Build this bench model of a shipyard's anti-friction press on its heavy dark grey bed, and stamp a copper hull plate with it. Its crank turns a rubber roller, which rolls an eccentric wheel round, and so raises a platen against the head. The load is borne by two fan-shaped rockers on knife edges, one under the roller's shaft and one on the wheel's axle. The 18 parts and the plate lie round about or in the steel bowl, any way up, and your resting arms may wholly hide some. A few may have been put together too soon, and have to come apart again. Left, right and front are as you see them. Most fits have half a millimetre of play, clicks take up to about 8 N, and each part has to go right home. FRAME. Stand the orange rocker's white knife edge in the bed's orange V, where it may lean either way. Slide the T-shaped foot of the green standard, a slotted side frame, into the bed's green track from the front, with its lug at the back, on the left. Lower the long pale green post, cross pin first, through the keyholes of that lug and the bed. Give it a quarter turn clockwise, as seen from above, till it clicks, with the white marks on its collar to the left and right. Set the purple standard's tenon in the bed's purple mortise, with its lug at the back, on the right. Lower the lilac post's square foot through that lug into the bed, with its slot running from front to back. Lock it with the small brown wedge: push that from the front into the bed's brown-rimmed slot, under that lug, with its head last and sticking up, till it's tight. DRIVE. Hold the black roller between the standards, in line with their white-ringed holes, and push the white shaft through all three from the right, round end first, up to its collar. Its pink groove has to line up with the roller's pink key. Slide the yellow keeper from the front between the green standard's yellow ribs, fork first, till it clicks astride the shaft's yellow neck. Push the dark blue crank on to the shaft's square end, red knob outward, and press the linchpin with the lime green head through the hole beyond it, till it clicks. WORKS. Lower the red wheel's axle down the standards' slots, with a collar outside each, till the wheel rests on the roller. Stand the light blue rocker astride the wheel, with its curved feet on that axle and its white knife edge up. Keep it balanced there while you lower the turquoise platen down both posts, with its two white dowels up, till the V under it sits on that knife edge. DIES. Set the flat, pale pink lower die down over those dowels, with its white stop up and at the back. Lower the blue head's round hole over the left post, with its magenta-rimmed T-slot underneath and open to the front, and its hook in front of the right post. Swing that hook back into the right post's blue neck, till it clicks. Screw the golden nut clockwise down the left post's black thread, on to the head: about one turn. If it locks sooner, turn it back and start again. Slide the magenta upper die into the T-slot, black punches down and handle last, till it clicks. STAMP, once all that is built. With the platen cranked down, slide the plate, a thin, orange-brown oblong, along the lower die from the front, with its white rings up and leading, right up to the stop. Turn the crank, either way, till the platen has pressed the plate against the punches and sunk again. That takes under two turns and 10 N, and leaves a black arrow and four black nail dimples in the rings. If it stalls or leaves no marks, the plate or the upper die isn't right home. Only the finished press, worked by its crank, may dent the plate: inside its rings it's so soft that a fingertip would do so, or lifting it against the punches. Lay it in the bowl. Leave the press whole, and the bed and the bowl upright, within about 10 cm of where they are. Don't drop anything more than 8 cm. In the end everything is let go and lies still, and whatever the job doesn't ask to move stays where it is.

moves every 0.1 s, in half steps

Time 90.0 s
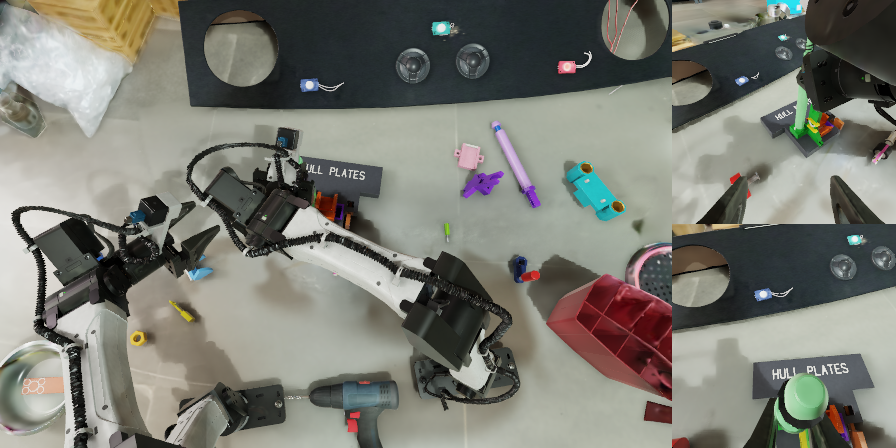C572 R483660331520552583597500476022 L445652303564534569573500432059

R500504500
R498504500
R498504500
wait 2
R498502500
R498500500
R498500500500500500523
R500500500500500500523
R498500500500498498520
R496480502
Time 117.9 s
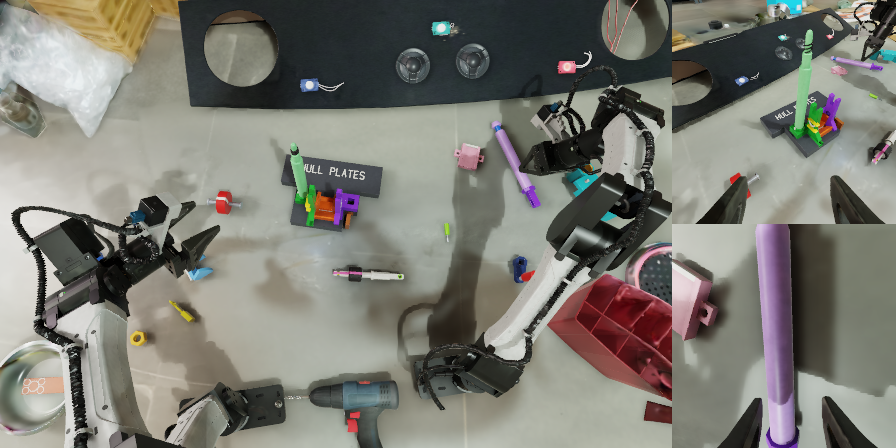C572 R612701349470594515593526524042 L445652303564534569573500432059

R471534511503496508500
R471532509503496508500
R472524511505496509500
R476514513507496507500
R480510516507498507500
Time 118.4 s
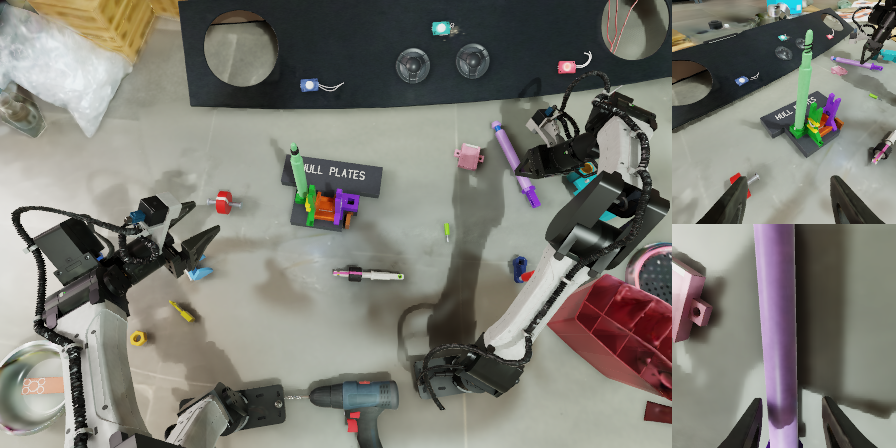C572 R611704348469594513593527524042 L445652303564534569573500432059

R480510514507498507500
R480506514507498507500
R482506512505498507500
R487500510503498504500
R493500507
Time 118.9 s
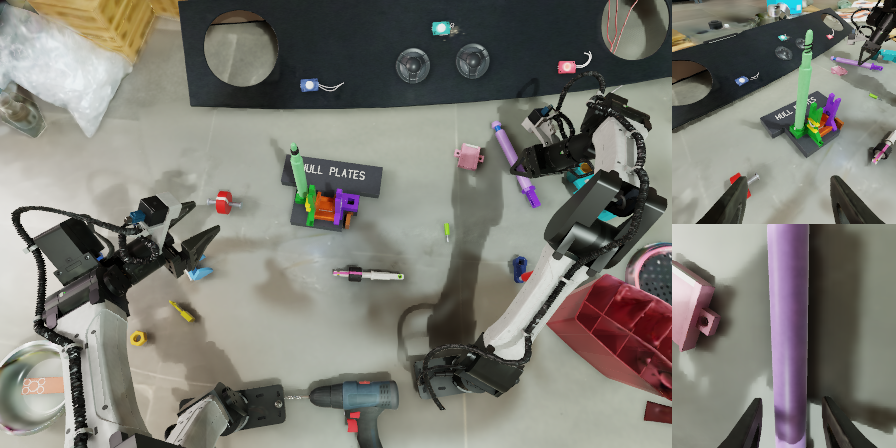C572 R608705350466593515592530526042 L445652303564534569573500432059

hold
hold
hold
R504500500
hold
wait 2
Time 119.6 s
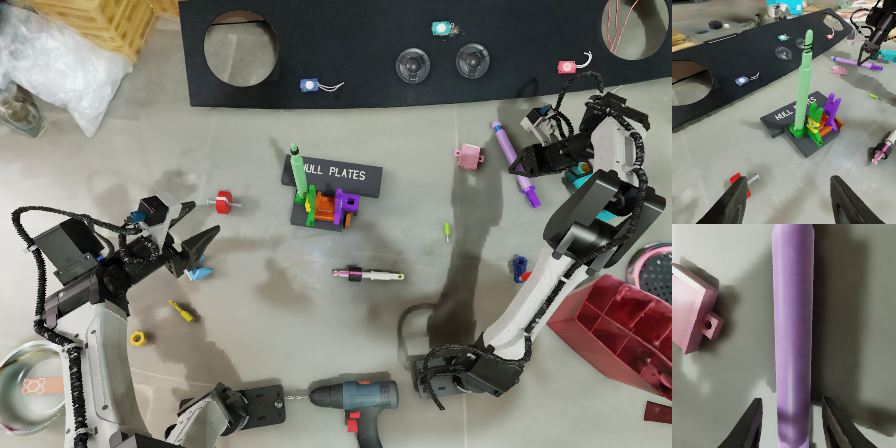C572 R608705351465593515592530526042 L445652303564534569573500432059

hold
hold
hold
R502500496500500500460
R502500496500500500460
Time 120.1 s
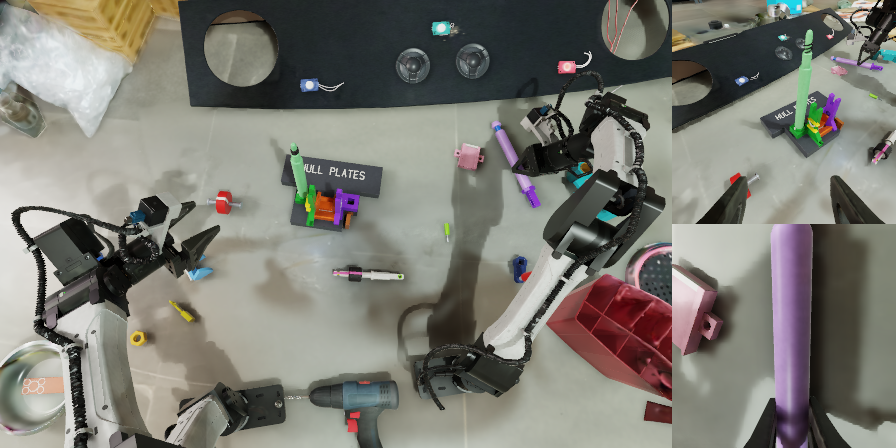C572 R608705351465593515592530526021 L445652303564534569573500432059

R500498498500500500479
R498500498500500500479
R500498498500500500479
R497488492498500502490
R492478485494500503490
R492456485494500503490
R490434485494500503490
R498428496500500500490
R502432504504500497490
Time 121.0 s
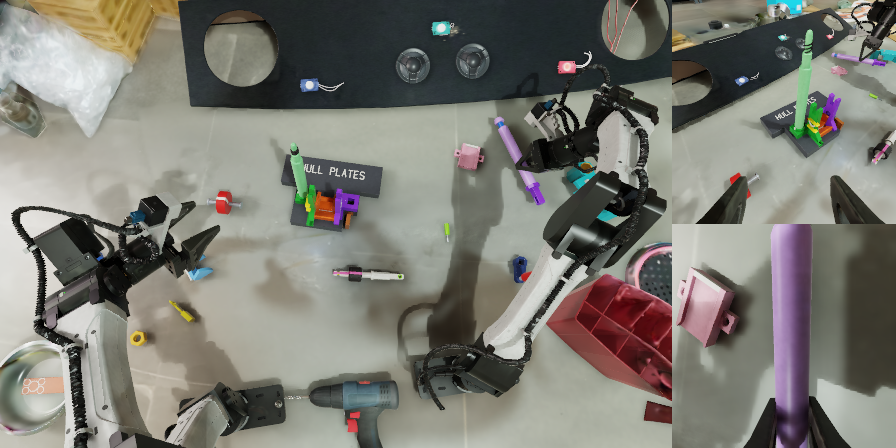C572 R608699351465593515592531526021 L445652303564534569573500432059

R500450500
R498462496
R499468494
R500468496
R500468498
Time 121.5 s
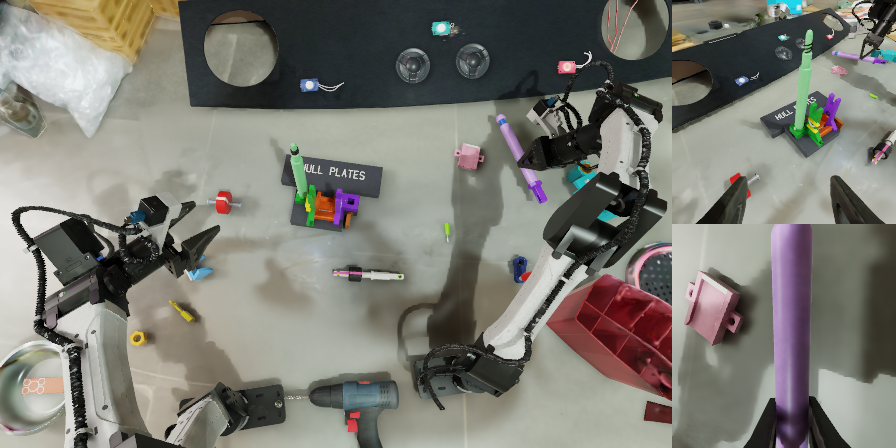C572 R608697350465592515592531526021 L445652303564534569573500432059

R500468498
R500470500
R500474500
R502478500
R504480500
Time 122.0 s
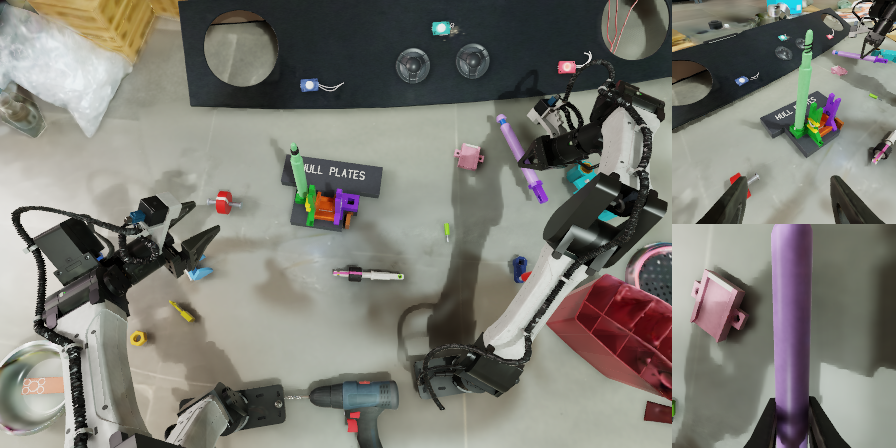C572 R607696350464592514592531525021 L445652303564534569573500432059

R504480502
R502482502
R502490502
hold
R502504500
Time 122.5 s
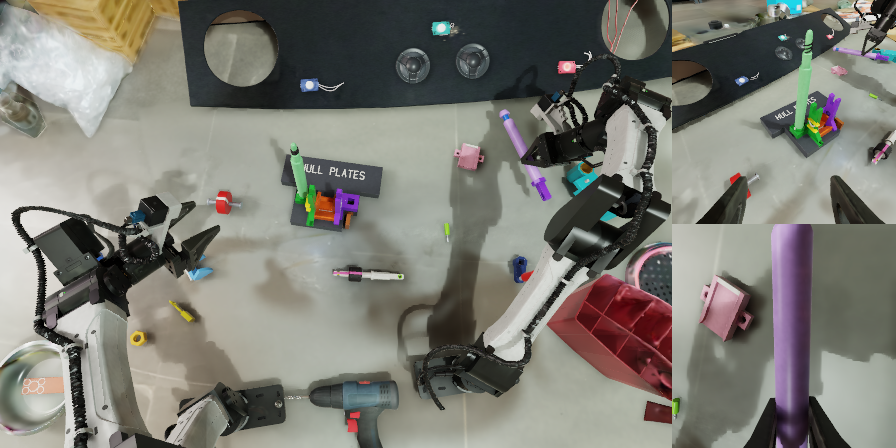C572 R608693350466593516592529526021 L445652303564534569573500432059

R500506500
R500506500
R500506500
R502506500
R500506500
R500506500
R500506500
R502506500
R490488503508498501490 L524488489494510497500
R477472503516494502490 L547476478491520495500
R442448493526488505490 L576436469495534495479
R413422489537482509490 L599406464499548494479
R375406485549474514490 L611386469505556495488
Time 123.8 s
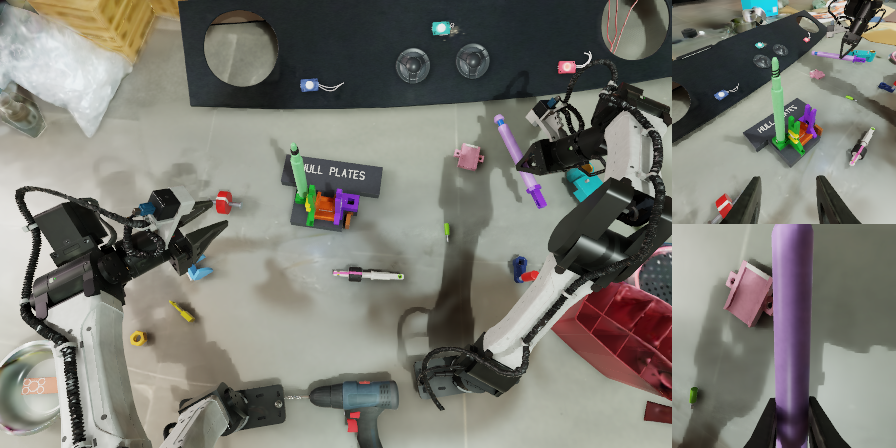C572 R603690345464592516591531527021 L453644301572535560564502423040

R354404488558466519490 L612386473507560493500
R345414483562460524490 L607416485505556493500
R345424481561458528490 L597442494505550493500
R346430475563454530490 L577474499501538492500
R346430473565452532490 L556490503499528494500
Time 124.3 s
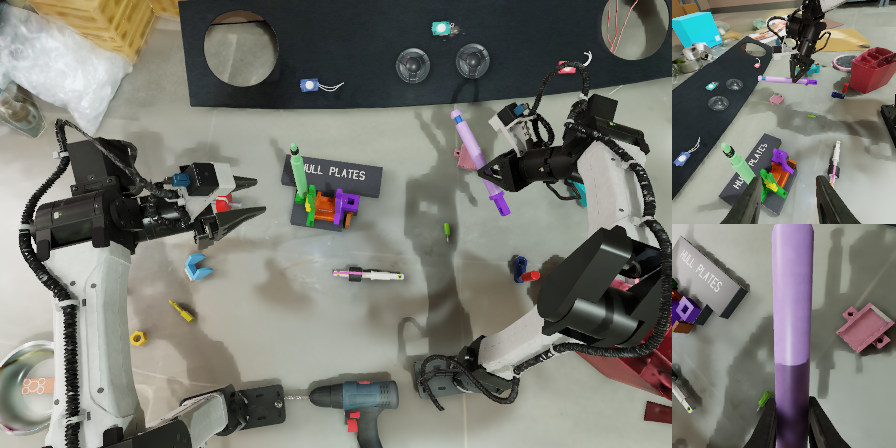C572 R571673334447579531578530555021 L474627302589532533531511406039

R342426471566448534490 L530498502497516494500
R343424469568444537490 L516496500497508494500
R341424466566440538490 L508494497497504494500
R342424461566438540490 L509494495497504494500
R342424457561434542490 L509494495497504494500
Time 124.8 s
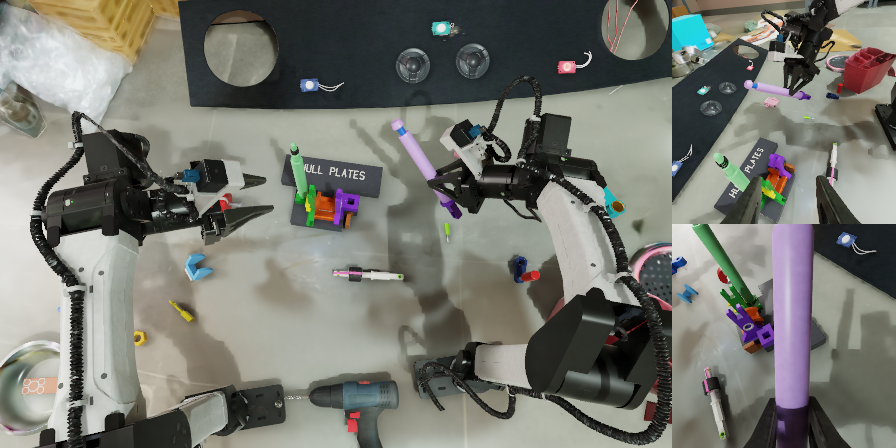C572 R542662324424558531550520584021 L476627302590531529527511404039

R343424451559432543490 L508494497497504496500
R345424449555428545490 L506494497497502496500
R348428445549428546490 L504496498
R352430444543428544490
R358432444535430543490
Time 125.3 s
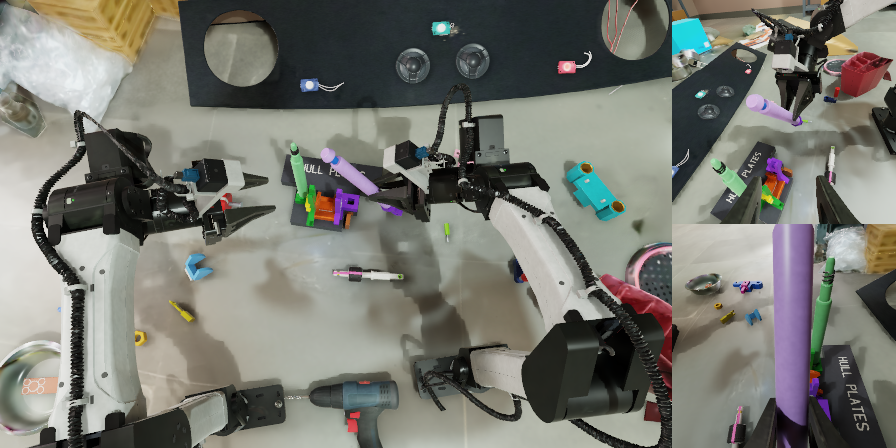C572 R512651313407536505507505600021 L477626302591530528526510404039

R374438456528438538490
R391444471522448533490
R420460482517462526490
R441470489513470522490
R466480498510480519490
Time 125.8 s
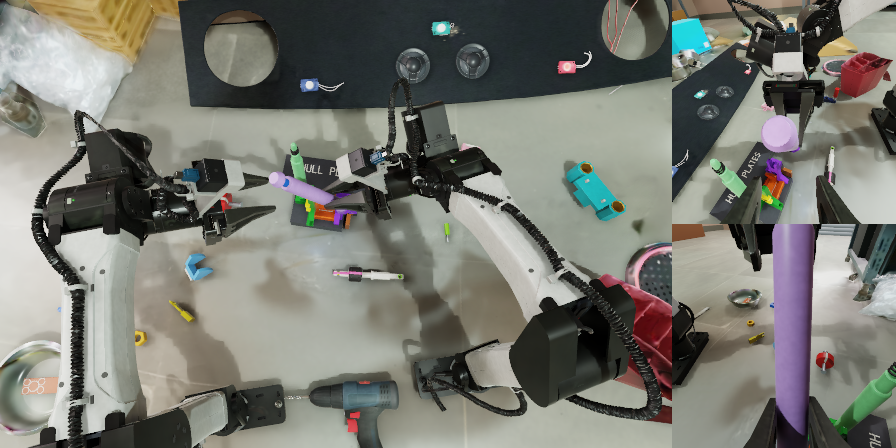C572 R495644307405527484482496598021 L477626302591530528526510404039

R480486502508486517490
R488492501506488515490
R488492501506490515490
R488492501506490515490
R490494501504490515490
